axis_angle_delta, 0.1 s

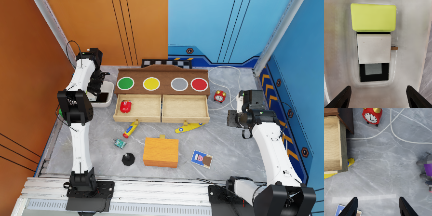R 280 -317 175, 48 -3 -88, -8 -100 -1, 57. L 500 367 93, 10 23 -97, 100 -4 9, 79. Camera -134 -26 905, 54 4 -84, 4 -100 -2

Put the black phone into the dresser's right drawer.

right position: 0.0 0.0 0.0; rotation: 0.42 -0.85 0.32 0.3
left position: 0.0 1.5 -1.8; rotation: 0.54 0.74 0.39 2.7; gripper: 7.8
